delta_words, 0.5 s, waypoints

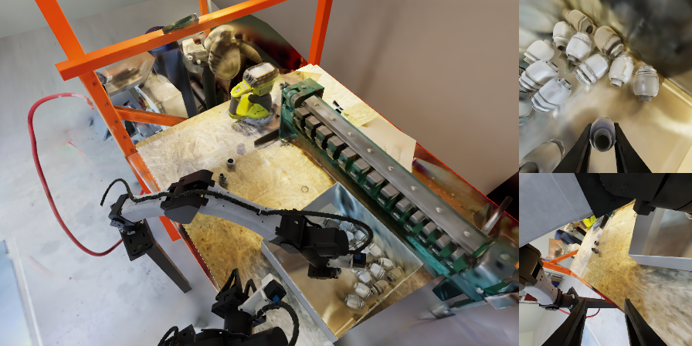R -33 689 172, 3 38 92, 68 67 -30, 46. L 218 826 229, 59 79 -16, -24 -1 -97, 27. Camera 875, 1 83 56, 100 -1 0

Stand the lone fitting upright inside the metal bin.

R right 0 open 1 L down 13 near 2 tipaway 1 tipleft 1 close 27
